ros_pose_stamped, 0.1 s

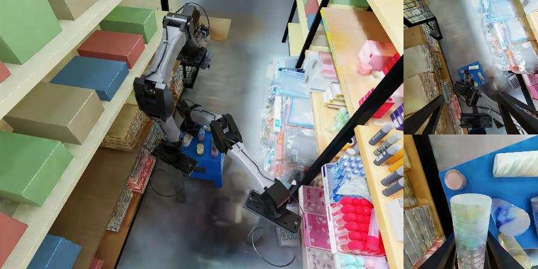R 242 304 340, 21 17 -96, 14 -98 -14, 45. L 277 273 784, 50 -1 -87, 0 -100 2, 92. Camera -384 -143 1321, 53 31 -79, 52 -85 0
right_pose: {position: {x: 0.2421, y: 0.3036, z: 0.3398}, orientation: {x: -0.989, y: -0.064, z: -0.112, w: 0.076}}
right_gripper: {position: 0.0450}
left_pose: {position: {x: 0.2769, y: 0.2726, z: 0.7838}, orientation: {x: 0.966, y: 0.003, z: 0.257, w: 0.007}}
left_gripper: {position: 0.0920}

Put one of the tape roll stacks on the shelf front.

right_pose: {position: {x: 0.2853, y: 0.3042, z: 0.4022}, orientation: {x: -0.975, y: -0.056, z: -0.204, w: 0.067}}
right_gripper: {position: 0.0000}
